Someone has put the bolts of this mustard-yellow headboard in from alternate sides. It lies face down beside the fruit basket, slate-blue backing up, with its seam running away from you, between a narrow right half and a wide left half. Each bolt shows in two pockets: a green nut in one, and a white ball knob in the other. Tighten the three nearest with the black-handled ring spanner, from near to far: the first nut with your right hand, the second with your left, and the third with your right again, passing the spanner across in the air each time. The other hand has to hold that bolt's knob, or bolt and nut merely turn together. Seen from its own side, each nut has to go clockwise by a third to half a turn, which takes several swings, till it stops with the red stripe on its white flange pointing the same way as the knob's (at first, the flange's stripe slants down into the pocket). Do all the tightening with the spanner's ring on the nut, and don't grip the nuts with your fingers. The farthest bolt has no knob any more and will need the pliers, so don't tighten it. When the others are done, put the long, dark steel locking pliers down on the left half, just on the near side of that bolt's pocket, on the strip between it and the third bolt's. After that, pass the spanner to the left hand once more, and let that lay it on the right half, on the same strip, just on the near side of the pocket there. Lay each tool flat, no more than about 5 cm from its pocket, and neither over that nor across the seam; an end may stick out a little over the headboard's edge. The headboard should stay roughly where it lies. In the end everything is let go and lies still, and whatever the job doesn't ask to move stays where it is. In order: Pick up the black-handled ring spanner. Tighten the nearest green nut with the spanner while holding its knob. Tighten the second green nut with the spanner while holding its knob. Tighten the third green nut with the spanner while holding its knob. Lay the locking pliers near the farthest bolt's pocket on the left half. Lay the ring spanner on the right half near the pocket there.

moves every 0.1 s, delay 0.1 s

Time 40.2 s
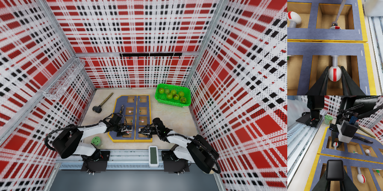C550 R490700320410542509496471595016 L465718324562579499500499400028

R494498503501504500490
R494498504502505499490
R494498505503506499490
R493498506504507498490
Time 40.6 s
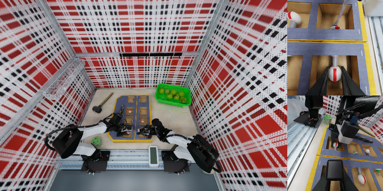C550 R488700320410543511498470595016 L465718324562579499500499400028

R492498504505506498490
R492499502505506498490
R494499501503503499490
R497498500501501500490
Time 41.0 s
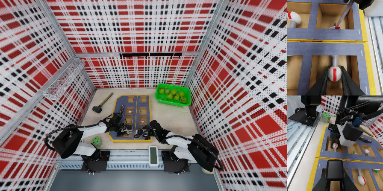C550 R486701319412545516500466594016 L465718324562579499500499400028

R499498500
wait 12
R501503498488497499490
R502507496476495497490
R501505499468494497490
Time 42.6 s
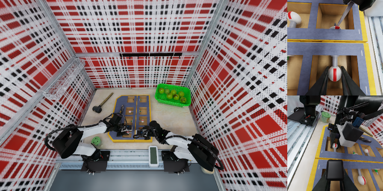C550 R486701320412546516501469595015 L465718324562579499500499400028

R501504500464494497490
R502504500464495498490
R502504501465496498490
R502504503466496499490
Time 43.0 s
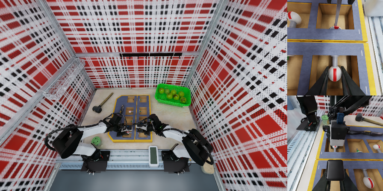C550 R485700325412548500500500600015 L465718324562579499500499400028

R502504505466497499490
R501505507471498500490
R500505509476499500490
R500503506487500500490
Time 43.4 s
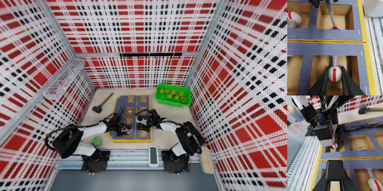C550 R485701328412547489499522597015 L465718324562578499500498400028

R500501503497500500490
R501500501504501499490
R503500500508501499490
R507501500510502499490
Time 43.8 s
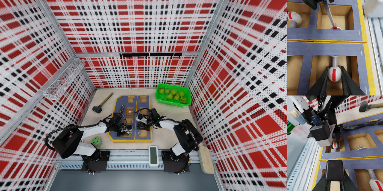C550 R485701329412546486499527596015 L465718324562578499501498400028

R511501499510502499490
R512501497507500500490
R511502493503499500490
R512503493
